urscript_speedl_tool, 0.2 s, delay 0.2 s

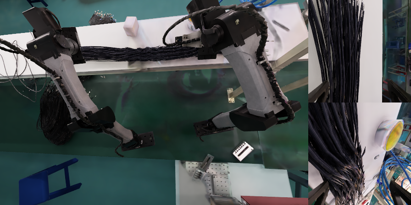R 151 430 357, 21 77 60, 2 -62 79, 93. L -409 422 378, -37 71 59, 3 -63 77, 93. Camera 942, -13 96 25, 99 14 0

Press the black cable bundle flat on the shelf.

speedl(in_tool([-0.020, -0.022, -0.125, -0.55, 0.00, 0.08]), a=5) # right
rq_move(0) # right
speedl(in_tool([0.042, -0.021, -0.129, -0.58, 0.01, -0.18]), a=5) # left
rq_move(0) # left
